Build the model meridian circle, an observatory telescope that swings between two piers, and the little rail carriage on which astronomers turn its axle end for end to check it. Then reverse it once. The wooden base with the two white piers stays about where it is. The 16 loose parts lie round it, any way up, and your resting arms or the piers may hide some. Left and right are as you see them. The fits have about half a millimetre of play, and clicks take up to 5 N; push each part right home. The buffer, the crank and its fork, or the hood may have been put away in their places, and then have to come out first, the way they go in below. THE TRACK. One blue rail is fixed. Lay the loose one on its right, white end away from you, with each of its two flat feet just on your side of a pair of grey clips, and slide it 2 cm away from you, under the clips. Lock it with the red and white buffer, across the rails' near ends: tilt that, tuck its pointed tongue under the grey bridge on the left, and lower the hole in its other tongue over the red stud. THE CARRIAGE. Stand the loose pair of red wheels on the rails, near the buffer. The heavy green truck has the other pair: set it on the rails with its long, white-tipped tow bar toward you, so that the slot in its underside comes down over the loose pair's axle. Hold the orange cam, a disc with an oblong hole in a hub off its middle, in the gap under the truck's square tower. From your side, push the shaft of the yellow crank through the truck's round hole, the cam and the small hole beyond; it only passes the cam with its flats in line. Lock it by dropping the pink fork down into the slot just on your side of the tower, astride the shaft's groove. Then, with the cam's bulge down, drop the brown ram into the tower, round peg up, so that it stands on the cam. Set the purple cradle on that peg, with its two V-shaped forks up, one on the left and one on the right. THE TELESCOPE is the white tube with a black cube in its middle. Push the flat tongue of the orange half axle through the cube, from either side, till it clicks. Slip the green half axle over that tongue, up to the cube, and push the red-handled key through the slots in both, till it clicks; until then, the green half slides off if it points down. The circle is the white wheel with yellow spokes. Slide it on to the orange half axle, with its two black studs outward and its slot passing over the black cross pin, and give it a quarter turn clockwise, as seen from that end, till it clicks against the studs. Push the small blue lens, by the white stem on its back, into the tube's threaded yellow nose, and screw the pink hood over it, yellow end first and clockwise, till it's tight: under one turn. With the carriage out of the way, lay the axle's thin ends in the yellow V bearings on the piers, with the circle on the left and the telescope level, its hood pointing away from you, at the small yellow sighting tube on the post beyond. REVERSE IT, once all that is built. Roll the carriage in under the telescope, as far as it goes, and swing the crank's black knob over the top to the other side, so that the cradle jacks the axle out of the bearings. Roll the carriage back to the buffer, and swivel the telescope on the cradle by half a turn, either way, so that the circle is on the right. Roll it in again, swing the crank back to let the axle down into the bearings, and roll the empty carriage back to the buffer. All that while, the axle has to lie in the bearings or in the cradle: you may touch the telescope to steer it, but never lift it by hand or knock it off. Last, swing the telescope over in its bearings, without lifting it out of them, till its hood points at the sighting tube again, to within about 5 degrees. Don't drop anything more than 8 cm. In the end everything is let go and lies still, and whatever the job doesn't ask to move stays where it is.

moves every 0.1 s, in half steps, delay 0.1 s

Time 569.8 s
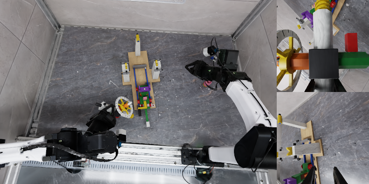C570 R562667342453568557579561493031 L473652286527553581431569478026

R551556508477502482500 L545510487475504456490
R555558508477502480500 L549510485473504454490
R544552503477502484500 L545508487477504458490
R550558504477502482500 L547506487475504456490
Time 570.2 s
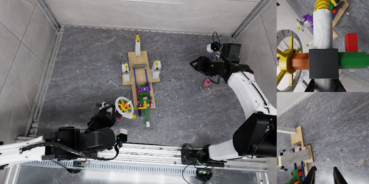C570 R570670349461573556584553489031 L473654286530555577439574471026

R555562506475502480500 L551504486475506452490
R544556501477502486500 L549502487477506456490
R552560502475502484500 L551500486477506454490
R556564500473504482500 L553498486474506450490
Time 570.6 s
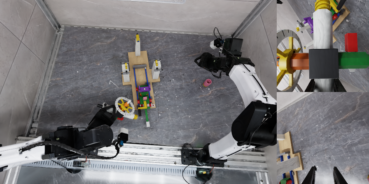C570 R577674354470578555588544485031 L474656286534557574446577465026

R544556499477502486500 L551496486477506456490
R550560498475504484500 L553494486477506452490
R556564500473504482500 L557494486474508450490
R544556499475502486500 L553492486479506453490
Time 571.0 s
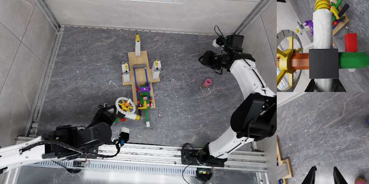C570 R585677360479582553592536481031 L476658286538559571454579459026

R552562500475504484500 L555490486479508451490
R556566498473504482500 L559488484476508448490
R544556495475502486500 L555486486481508451490
R550562498475504484500 L555484486478508449490
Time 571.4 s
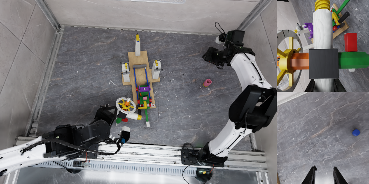C570 R593681366488585551594526478031 L477660286542560568463580452026

R554564500473506482500 L559482486478508445490
R544558495475504486500 L555480488480508449490
R548562495473504484500 L557478486480508447490
R552566492471506484500 L559476488480510445490
